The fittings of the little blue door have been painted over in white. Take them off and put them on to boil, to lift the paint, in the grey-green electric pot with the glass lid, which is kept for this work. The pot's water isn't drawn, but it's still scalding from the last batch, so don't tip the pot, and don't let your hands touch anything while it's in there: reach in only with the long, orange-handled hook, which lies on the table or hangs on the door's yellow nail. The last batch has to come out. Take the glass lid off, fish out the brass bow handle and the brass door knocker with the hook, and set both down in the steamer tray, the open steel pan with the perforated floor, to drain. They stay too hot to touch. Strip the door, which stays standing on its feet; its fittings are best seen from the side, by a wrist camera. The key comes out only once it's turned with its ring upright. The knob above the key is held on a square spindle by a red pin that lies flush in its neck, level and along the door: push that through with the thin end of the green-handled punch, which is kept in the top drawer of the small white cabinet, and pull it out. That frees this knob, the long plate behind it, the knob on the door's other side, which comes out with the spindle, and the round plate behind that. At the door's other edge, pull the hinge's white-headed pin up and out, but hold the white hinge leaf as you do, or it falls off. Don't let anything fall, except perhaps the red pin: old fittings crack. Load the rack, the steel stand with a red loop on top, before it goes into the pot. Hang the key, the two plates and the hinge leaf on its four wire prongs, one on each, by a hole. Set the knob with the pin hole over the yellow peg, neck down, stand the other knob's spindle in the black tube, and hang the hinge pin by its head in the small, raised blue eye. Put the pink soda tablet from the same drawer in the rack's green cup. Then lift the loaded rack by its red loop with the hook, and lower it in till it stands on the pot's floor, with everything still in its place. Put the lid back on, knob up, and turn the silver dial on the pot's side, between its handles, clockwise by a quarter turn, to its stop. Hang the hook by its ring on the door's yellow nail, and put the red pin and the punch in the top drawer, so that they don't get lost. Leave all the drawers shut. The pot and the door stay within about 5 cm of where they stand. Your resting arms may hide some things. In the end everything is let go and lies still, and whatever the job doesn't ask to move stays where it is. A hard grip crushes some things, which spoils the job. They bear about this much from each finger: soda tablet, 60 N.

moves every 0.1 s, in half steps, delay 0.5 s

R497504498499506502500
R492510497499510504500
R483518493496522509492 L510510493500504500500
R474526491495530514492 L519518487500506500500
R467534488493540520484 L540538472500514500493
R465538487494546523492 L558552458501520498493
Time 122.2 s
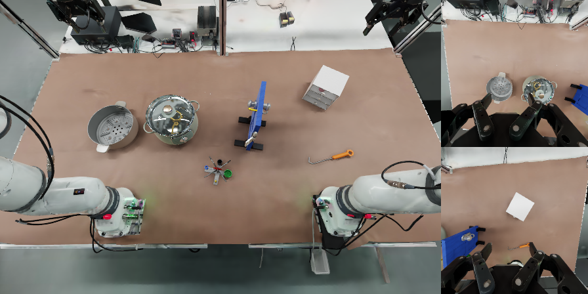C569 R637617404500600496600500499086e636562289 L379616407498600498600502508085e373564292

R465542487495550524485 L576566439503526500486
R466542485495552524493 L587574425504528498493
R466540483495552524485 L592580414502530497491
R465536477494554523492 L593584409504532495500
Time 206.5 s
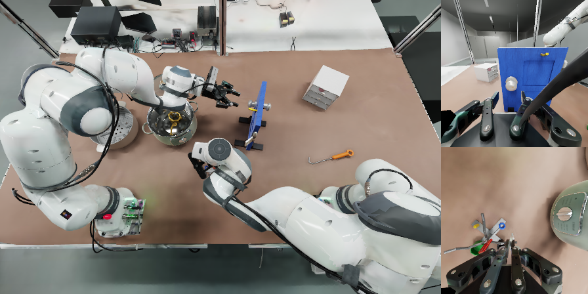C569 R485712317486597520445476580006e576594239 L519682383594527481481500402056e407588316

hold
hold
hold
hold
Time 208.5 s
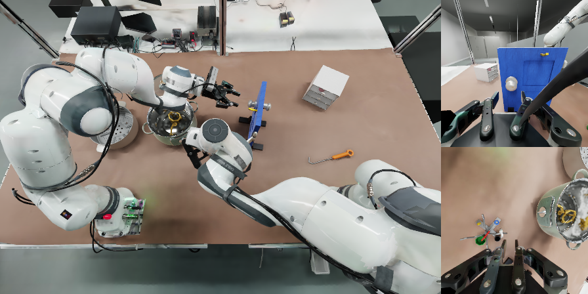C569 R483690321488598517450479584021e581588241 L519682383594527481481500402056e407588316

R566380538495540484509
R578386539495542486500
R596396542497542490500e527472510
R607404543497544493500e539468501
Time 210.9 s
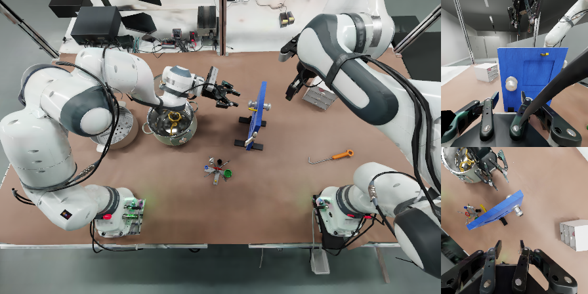C569 R568643361495600495567507574045e598572248 L519682383594527481481500402056e407588316

R525478503507506487500
R522478501507506487500
R520478500507504487500
R520478500507504487500
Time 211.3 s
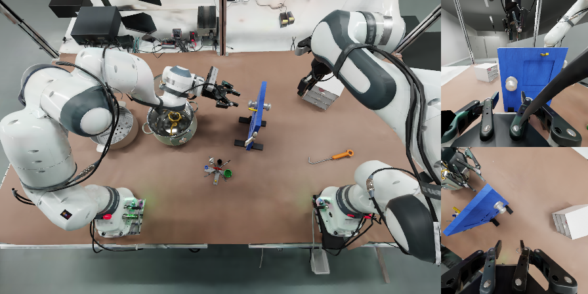C569 R581647368495600496578506562045e597572251 L519682383594527481481500402056e407588316

R520478500507504487500
R520478500507504487500
R520478500507504487500
R520478500507504487500
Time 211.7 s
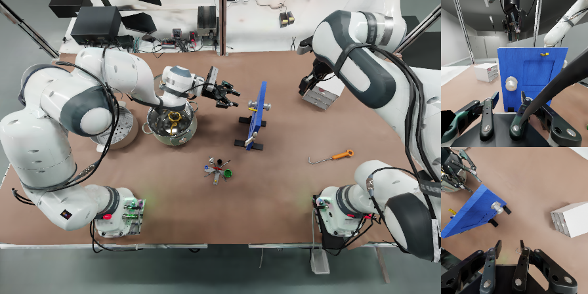C569 R582647369495600497579506561045e596572252 L519682383594527481481500402056e407588316

R520478500507502487500
R513478499507502490500
R508480499505502494500
R506484499504502495500
R508488499
R508488499
R507488497
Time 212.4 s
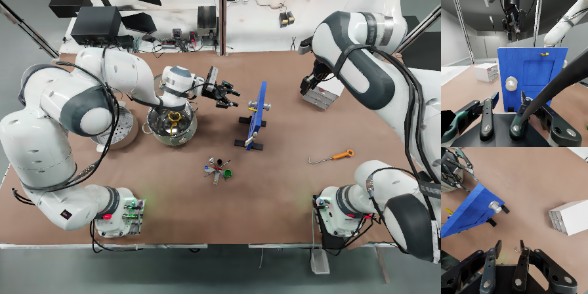C569 R583647369497600498580503560045e596572251 L519682383594527481481500402056e407588316

R506488499
R506490499
R506490499
R506490499
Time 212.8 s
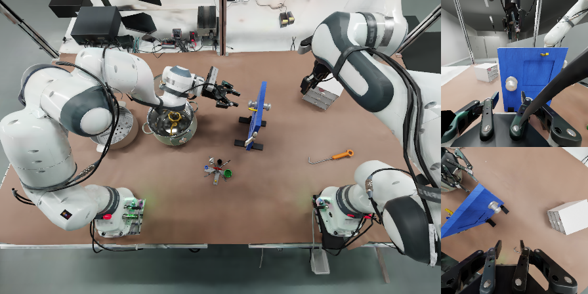C569 R584646369498600499580502560045e596572250 L519682383594527481481500402056e407588316

R506490499
R506490499
R504490498
R504490498
R502494497
R502496497
R501496496
R503494500500502500500e503498500
R511488508502508501500e516490502
R522478521505516506500e536478509
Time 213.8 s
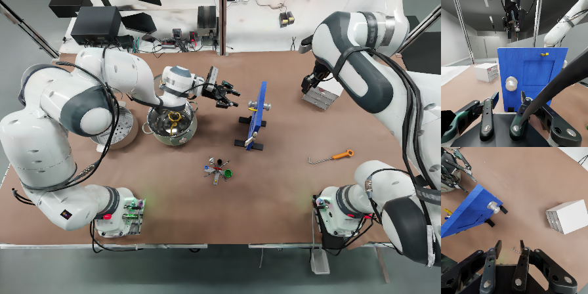C569 R584645369500600500581500559045e595573250 L519682383594527481481500402056e407588316

R535472537507526510500e559464518
R547474554508536516500e584450534
R560492571505546521500e611438555
R569518585500552527500e631432582
R577550598496558529500e640434606
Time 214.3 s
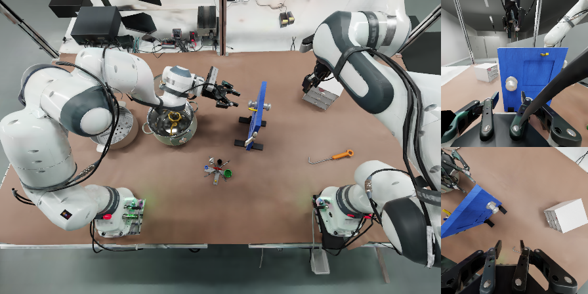C569 R586644370500600501582499557045e596572249 L519682383594527481481500402056e407588316

R583584604490562527500e641442629
R584618605486566522500e632456645
R582646601484568518500e617472656
R580666595485566511500e597490659
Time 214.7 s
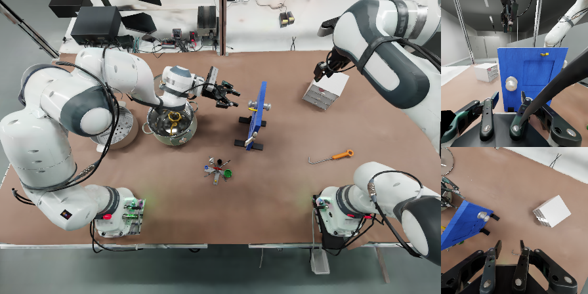C569 R596636377499599511592497538045e604569250 L519682383594527481481500402056e407588316

R577678581482564504500e575504656
R571682566484558498500e554516650
R566678553485554494500e537524640
R558664539487546491500e523528625
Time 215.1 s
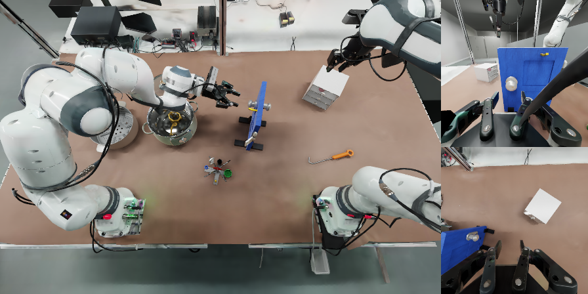C569 R612643391493599514600507504045e621561262 L519682383594527481481500402056e407588316

R549644528490538490500e513530605
R535616520491528491500e505528585
R519584514495518494500e500522564
R506554509495510496500e498516543
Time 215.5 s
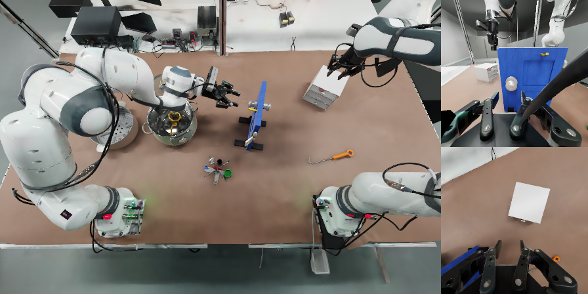C569 R627666402495599510595508470045e633561281 L519682383594527481481500402056e407588316

R497534508497504498500
R495524506
R495524506
R495524506
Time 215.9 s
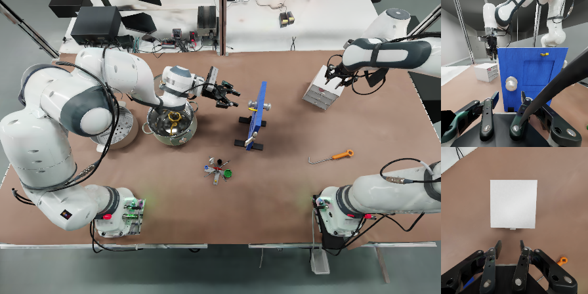C569 R636685406501600506587502451045e635564294 L519682383594527481481500402056e407588316

R495524506
R496524505
R496526505
R495526504
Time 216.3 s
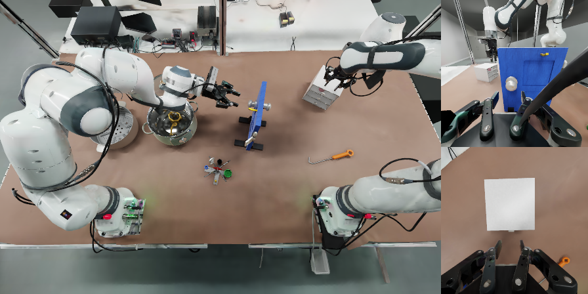C569 R637687406502600506586501448045e635564297 L519682383594527481481500402056e407588316

R495526504
R495526504
R495526504
R495526504
R495524504
R498520506
R500514507
R501506508
R501502506
R501500506
R499500504
R500502503
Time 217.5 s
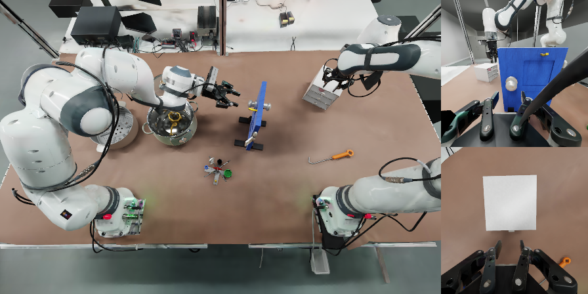C569 R636690406503600505586500448045e635565298 L519682383594527481481500402056e407588316

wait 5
R503516507
R503530510
R506546512
R508554513
R506544512
R506540509
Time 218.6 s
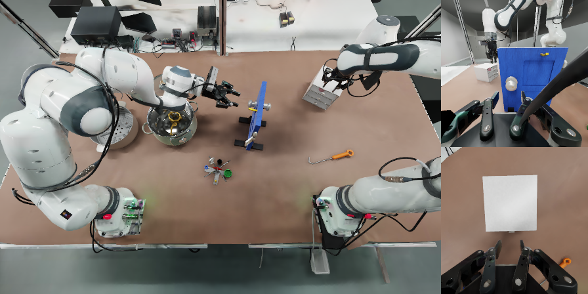C569 R636690406503600505586500448045e635565299 L519682383594527481481500402056e407588316

R503532507
R502526504
R502522504
R502520501
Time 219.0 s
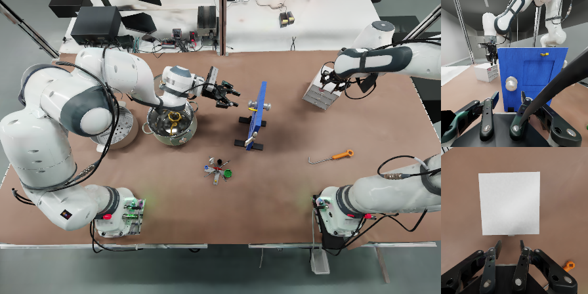C569 R637696407503600505586500448045e635567303 L519682383594527481481500402056e407588316

R502518501
R502514501
R502514501
R502516501
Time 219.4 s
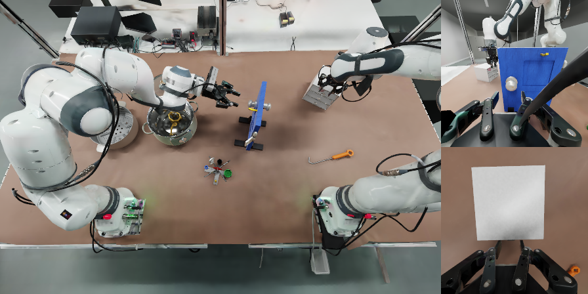C569 R637702408503600504586500448045e635569307 L519682383594527481481500402056e407588316

R503512500
R503508500
hold
hold
